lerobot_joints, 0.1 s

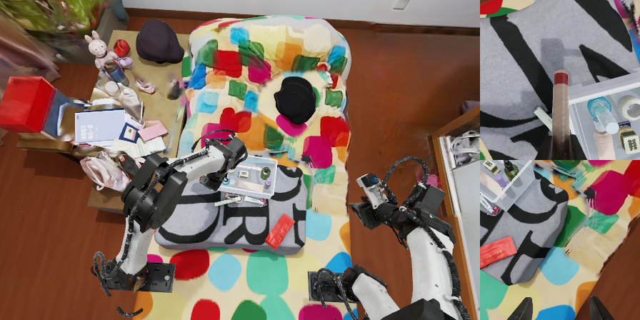R joints -30 65 38 -43 -30 -54, 239 -350 265, 49 29 -82, 50 -86 -1, 45. L joints -35 127 84 -52 -14 -103, 330 125 143, 6 25 -97, 92 -39 -4, 14. Camera 26 17 1016, 41 1 -91, 5 -100 1
{"right_j1.pos": -29.5, "right_j2.pos": 65.3, "right_j3.pos": 37.8, "right_j4.pos": -43.1, "right_j5.pos": -29.8, "right_j6.pos": -54.4, "right_grip.pos": 48, "left_j1.pos": -35.4, "left_j2.pos": 127.0, "left_j3.pos": 84.0, "left_j4.pos": -52.4, "left_j5.pos": -13.8, "left_j6.pos": -103.0, "left_grip.pos": 15}

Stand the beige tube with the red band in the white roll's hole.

{"right_j1.pos": -29.5, "right_j2.pos": 65.3, "right_j3.pos": 37.8, "right_j4.pos": -43.1, "right_j5.pos": -29.8, "right_j6.pos": -54.4, "right_grip.pos": 49, "left_j1.pos": -29.2, "left_j2.pos": 128.8, "left_j3.pos": 94.8, "left_j4.pos": -57.9, "left_j5.pos": 3.9, "left_j6.pos": -101.6, "left_grip.pos": 0}
